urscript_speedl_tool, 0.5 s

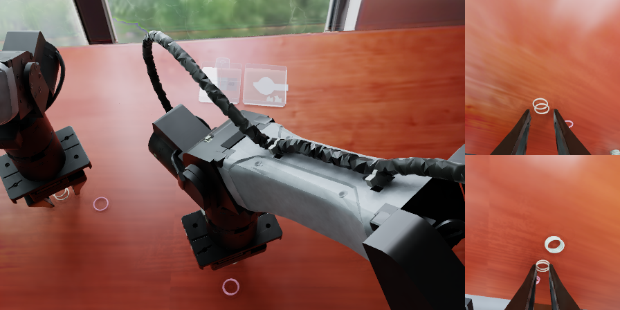R -2 680 250, 0 100 0, 93 0 37, 20. L -230 681 334, 0 100 -1, 87 0 50, 34. Camera 696, 0 87 50, 100 0 0

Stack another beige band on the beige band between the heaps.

speedl(in_tool([0.000, 0.000, -0.001, 0.00, 0.00, 0.00]), a=5) # right
rq_move(205) # right
speedl(in_tool([0.000, 0.000, 0.000, 0.00, 0.00, 0.00]), a=5) # left
rq_move(164) # left
